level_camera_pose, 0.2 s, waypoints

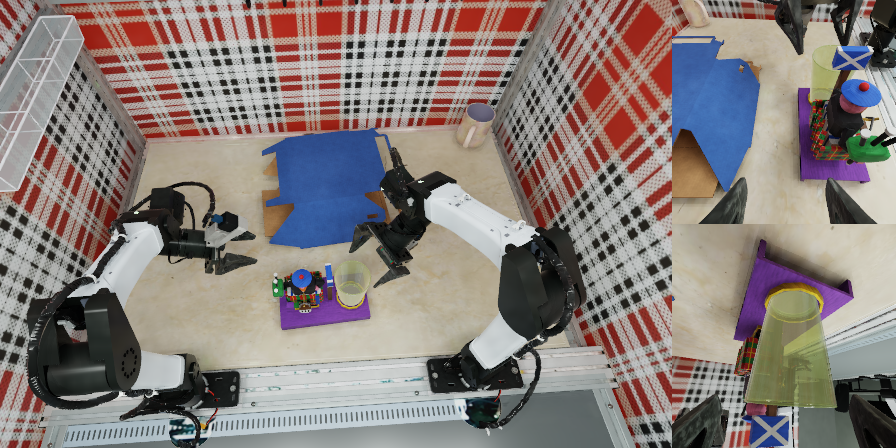R 65 728 330, -57 76 -31, 53 5 -85, 94. L -186 701 359, 86 48 14, 16 1 -99, 57. Camera 874, 0 86 52, 100 0 0
R516682333443576469553505415094 L454675340586548514516501401057

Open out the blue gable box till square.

R520680335438575477552518417094 L452679348581557516519500402054
